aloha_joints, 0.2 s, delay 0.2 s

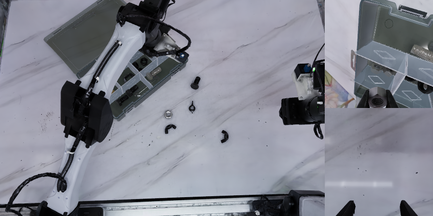R joints -4 73 55 -58 -1 -5, 252 -319 127, 25 0 -97, 2 -100 0, 59. L joints -28 145 139 -65 -1 98, 502 41 92, 31 -14 -94, -75 57 -34, 23. Camera 12 40 901, 33 -1 -94, -4 -100 0
[-0.493, 2.528, 2.434, -1.131, -0.011, 1.719, 0.24, -0.068, 1.270, 0.960, -1.005, -0.011, -0.090, 0.63]

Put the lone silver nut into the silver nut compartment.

[-0.485, 2.611, 2.407, -0.984, 0.010, 1.797, 0.09, -0.068, 1.270, 0.960, -1.005, -0.011, -0.090, 0.63]
